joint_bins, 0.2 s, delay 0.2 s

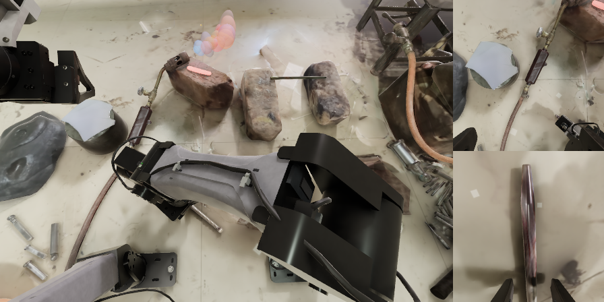R joints 62 110 73 -52 1 13, 155 94 21, 0 0 -100, 76 -65 0, 36. L joints 12 77 98 -83 6 11, 281 256 304, 47 1 -89, 0 -100 -1, 92. Camera 54 1 555, 41 -3 -91, -3 -100 2

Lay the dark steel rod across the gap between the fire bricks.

128 129 128 130 128 129 96 128 128 128 128 128 128 255
